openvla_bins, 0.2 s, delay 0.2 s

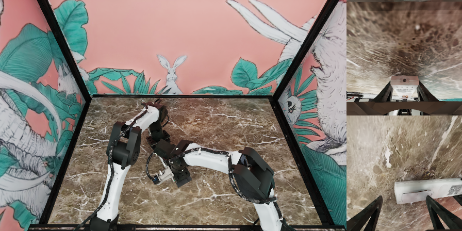R 13 262 876, -6 55 84, -50 -74 45, 86. L -59 175 970, 16 84 51, 86 -37 34, 48. Camera 881, 0 -63 -78

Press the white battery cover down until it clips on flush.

128 128 128 128 127 127 214 128 128 128 128 128 128 84
